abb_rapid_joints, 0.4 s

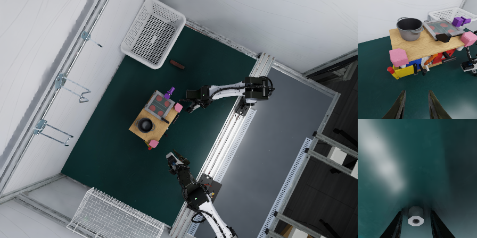R joints 27 98 55 -48 -1 -42, 243 -174 16, 0 1 -100, 93 -37 0, 42. L joints -29 46 41 -26 -1 -4, 259 167 225, 77 -39 -50, -45 -89 0, 35. Camera 286 43 1378, 2 -4 -100, -89 -46 0
T_ROB_R: MoveAbsJ [27.5,97.6,55.3,-48.2,-0.7,-41.7], vmax, fine, tool0;
T_ROB_R: g_MoveTo 42.4;
T_ROB_L: MoveAbsJ [-28.9,46.1,41.2,-25.6,-1.4,-3.6], vmax, fine, tool0;
T_ROB_L: g_MoveTo 35.3;

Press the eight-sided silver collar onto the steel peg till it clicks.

T_ROB_R: MoveAbsJ [27.4,95.9,57.2,-51.7,-0.7,-41.9], vmax, fine, tool0;
T_ROB_R: g_MoveTo 0.0;
T_ROB_L: g_MoveTo 36.0;
